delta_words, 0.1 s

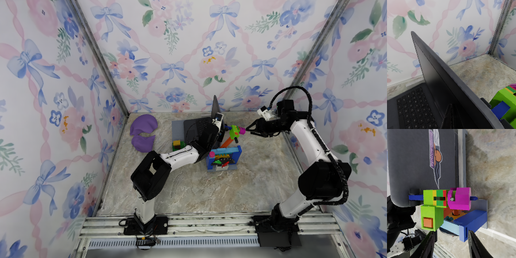R 292 650 503, -65 69 32, 74 67 6, 43. L 137 665 552, 44 23 87, 89 1 -45, 0. Camera 900, 0 78 62, 100 0 0

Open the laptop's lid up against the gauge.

R right 0 tipaway 0 open 1 L right 4 down 4 near 3 tipnear 1 cw 1
